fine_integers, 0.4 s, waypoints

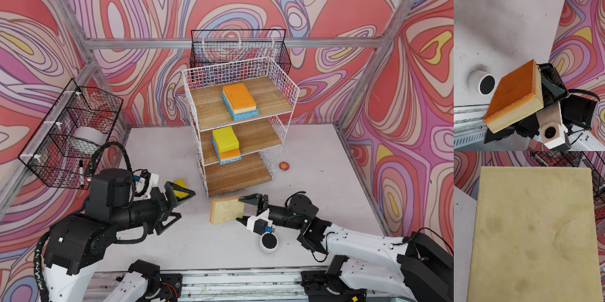R 173 17 219, 22 98 -2, 70 -15 70, 56. L 136 159 329, 40 -74 -54, 26 -48 84, 91. Camera -107 51 857, 62 -1 -78, -2 -100 0
17337,1728,21857,-9715,-17458,-18829,5552,13575,15876,32881,20912,5311,2889,9078

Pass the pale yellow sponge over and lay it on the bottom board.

16651,1779,28230,-6055,-17090,-21250,4492,11278,14787,34407,18951,6503,-53,9078
